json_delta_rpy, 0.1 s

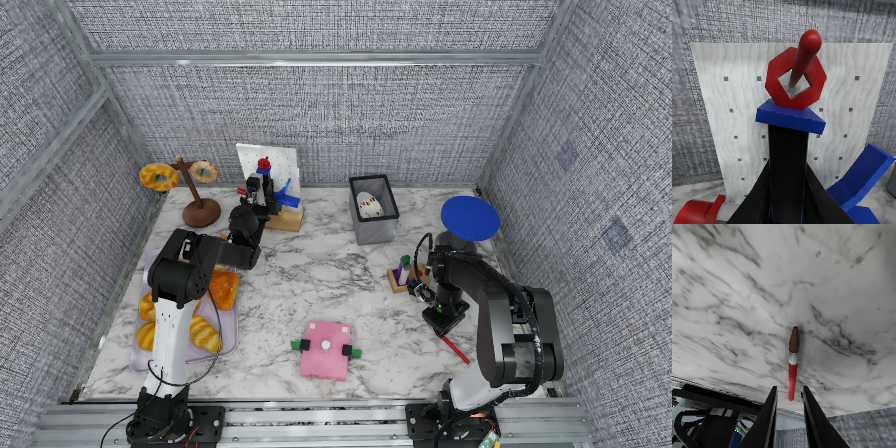R 200 -320 37, -19 -10 -98, 61 -79 -4, 26. L 598 152 173, 97 -16 17, -16 -99 -1, 25. Camera -128 -44 878, 63 -1 -78, -1 -100 0

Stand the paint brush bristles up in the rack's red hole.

{"right": {"position": {"x": -0.8, "y": -0.4, "z": -2.4}, "grip": 0.28}, "left": {"position": {"x": 0.1, "y": 0.2, "z": 2.9}, "rotation": {"roll": -0.2, "pitch": -0.6, "yaw": 0.1}, "grip": 0.00}}
